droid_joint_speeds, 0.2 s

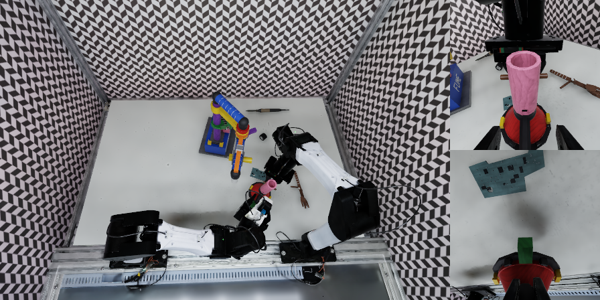R joints 17 90 68 -69 -19 49, 241 -175 112, -12 30 -95, -56 -81 -18, 14. L joints -89 100 52 23 -55 -10, 146 -124 162, 82 -51 -26, -56 -81 -18, 52. Camera -92 19 943, 49 -3 -87, -3 -100 2

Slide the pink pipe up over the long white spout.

[0.00, 0.00, 0.00, 0.00, 0.00, 0.00, 1.00, -0.01, 0.00, -0.01, 0.03, 0.00, 0.01, 0.44]
